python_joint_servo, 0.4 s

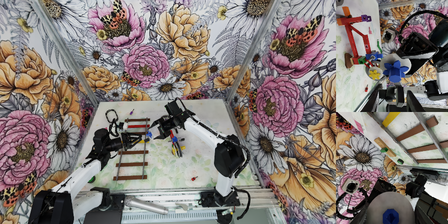R joints 34 106 90 -40 -49 91, 297 52 221, -11 83 -55, -70 -46 -55, 59. L joints -7 65 28 20 61 -67, 266 120 227, 35 -93 -13, -9 -18 98, 35. Camera -98 -26 885, 63 -1 -77, -3 -100 0
right.servo_j([0.596, 1.842, 1.563, -0.702, -0.855, 1.590])
right.gripper.move(0.059)
left.servo_j([-0.128, 1.137, 0.489, 0.345, 1.071, -1.163])
left.gripper.move(0.035)

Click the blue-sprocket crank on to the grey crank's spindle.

right.servo_j([0.597, 1.849, 1.568, -0.705, -0.849, 1.594])
right.gripper.move(0.018)
left.gripper.move(0.034)
